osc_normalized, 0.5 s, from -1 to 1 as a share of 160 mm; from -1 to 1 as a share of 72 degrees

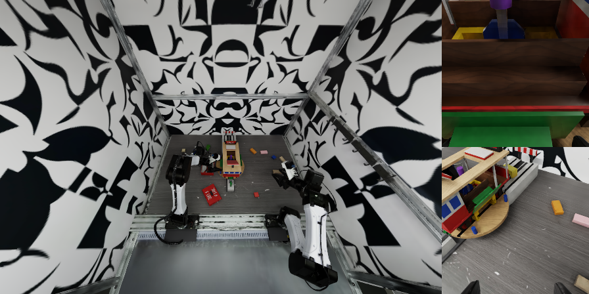R 214 -260 241, 75 47 -46, 53 -85 0, 54. L 369 72 73, -2 -93 -36, -100 2 -1, 83. Camera -116 79 904, 62 -1 -78, -1 -100 1

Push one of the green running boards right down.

[0.000, 0.000, 0.000, 0.000, 0.000, 0.000, -0.20, -0.010, 0.044, 0.017, 0.003, 0.000, -0.010, -0.83]
